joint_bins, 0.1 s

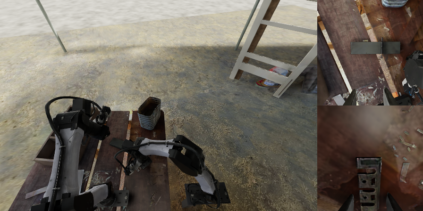R joints 64 122 85 -54 1 -65, 171 88 14, 0 -1 -100, 77 63 -1, 39. L joints 9 72 85 -84 12 29, 243 264 266, 34 -16 -93, -37 -93 2, 31. Camera -91 14 849, 66 -3 -75, -3 -100 1

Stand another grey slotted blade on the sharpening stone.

128 128 128 128 128 129 49 128 128 128 128 128 128 86
